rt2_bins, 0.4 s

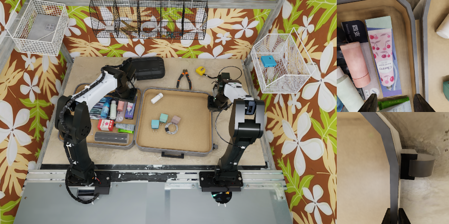R 354 -294 52, 7 15 -99, -8 -98 -15, 9. L 373 140 111, 13 -9 -99, -24 -97 5, 45. Camera -150 -43 958, 47 -2 -88, 0 -100 2

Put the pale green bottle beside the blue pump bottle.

0 128 128 128 128 128 128 242 143 89 126 123 108 88 115
